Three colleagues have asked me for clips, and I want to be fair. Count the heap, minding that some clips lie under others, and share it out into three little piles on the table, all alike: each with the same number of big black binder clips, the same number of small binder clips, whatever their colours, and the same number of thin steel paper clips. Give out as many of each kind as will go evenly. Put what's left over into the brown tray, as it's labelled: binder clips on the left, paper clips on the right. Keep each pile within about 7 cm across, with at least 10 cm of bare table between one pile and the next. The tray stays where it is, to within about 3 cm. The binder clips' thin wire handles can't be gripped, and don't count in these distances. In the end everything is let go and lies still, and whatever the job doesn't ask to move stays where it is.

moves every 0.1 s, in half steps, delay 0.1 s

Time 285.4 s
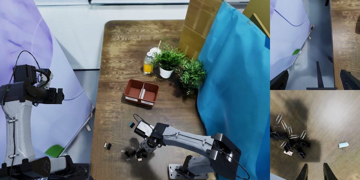C557 R520727305493600504583504556028 L405666351502587549600497501092

R415506430487582513500
R442512457492558510500
R459514476496538508500
R471502489498522508500
R482496493498512506500
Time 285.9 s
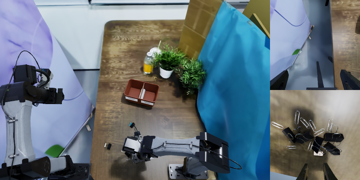C557 R508731294489599502597510521028 L405666351502587549600497501092

R488494493500506504500
R488494493
R490494494
R490494494
R492494496
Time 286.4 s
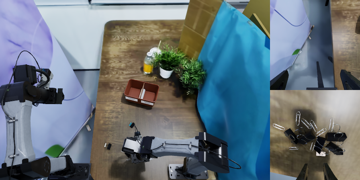C557 R507732294489599502598511518028 L405666351502587549600497501092

R492494498
R492494500
R494494502
R494494502
R494494502
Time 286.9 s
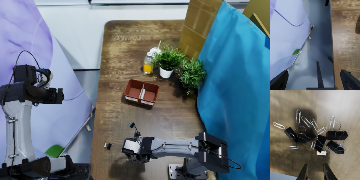C557 R507732293488599502598511517028 L405666351502587549600497501092

R494494502
R496496502
R498496500
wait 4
R506516498498500494500
R510532496495498486500
R516542495495498482500
R518546495493498480500
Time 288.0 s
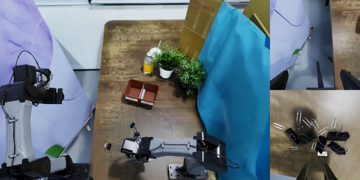C557 R507733293491600501598509517028 L405666351502587549600497501092

R516534495495500484500
R514528495495500488500
R508518496496500492500
R506512496
R504510498
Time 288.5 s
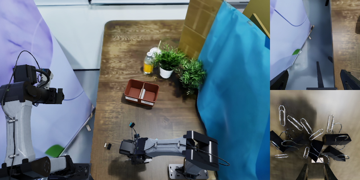C557 R509738293499600500598501517028 L405666351502587549600497501092

R504508498
R504508498
R506508498
R504506498
R504504498
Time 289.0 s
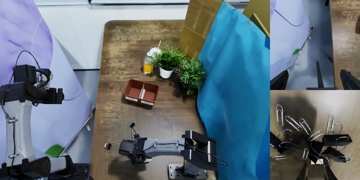C557 R509739293500600499598500517028 L405666351502587549600497501092

R504502498
hold
hold
hold
R502500500500498500472
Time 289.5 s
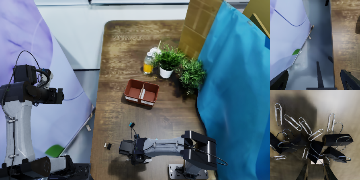C557 R509739292500600499598500517028 L405666351502587549600497501092

R502502500500498500472
R502502500500500500483
R502502498500500500483
R502500498500500500483
R492476502504500510490
R482452505505500522490
R478442507507500526490
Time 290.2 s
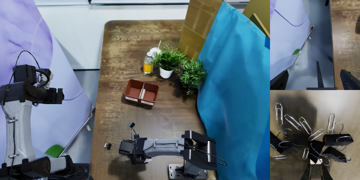C557 R509738292499600499598502518018 L405666351502587549600497501092

R480442505507500526490
R490466502503500516490
R496482502502500508490
R500490500
R500492500
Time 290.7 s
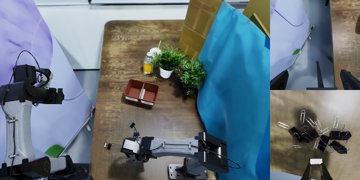C557 R506731293487599501598512518018 L405666351502587549600497501092

R500492500
R500492500
R500492500
R500496500
hold
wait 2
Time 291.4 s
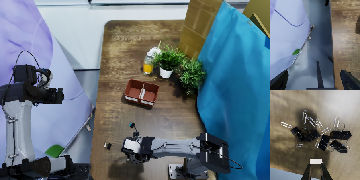C557 R506730293486599502597514518018 L405666351502587549600497501092

R501494522504496500490
R500486544508490498490
R502472590514480497490
R494456628522470499490
R490448656528462499490
R498456664530454493490
